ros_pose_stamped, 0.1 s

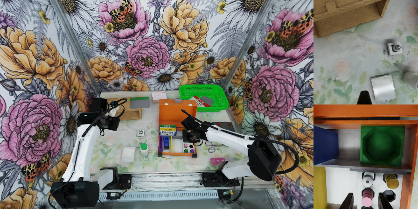R 229 -143 78, 29 9 -95, -4 -99 -11, 32. L 253 291 235, 46 -12 -88, -25 -97 0, 0. Camera -155 65 881, 65 -2 -76, -2 -100 0
right_pose: {position: {x: 0.2295, y: -0.1430, z: 0.0781}, orientation: {x: -0.987, y: 0.027, z: -0.147, w: 0.052}}
right_gripper: {position: 0.0323}
left_pose: {position: {x: 0.2526, y: 0.2911, z: 0.2354}, orientation: {x: 0.962, y: -0.124, z: 0.240, w: 0.030}}
left_gripper: {position: 0.0000}

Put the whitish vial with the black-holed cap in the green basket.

right_pose: {position: {x: 0.2329, y: -0.1408, z: 0.0721}, orientation: {x: -0.989, y: 0.031, z: -0.140, w: 0.044}}
right_gripper: {position: 0.0277}
left_pose: {position: {x: 0.2523, y: 0.2912, z: 0.2354}, orientation: {x: 0.962, y: -0.124, z: 0.240, w: 0.030}}
left_gripper: {position: 0.0001}
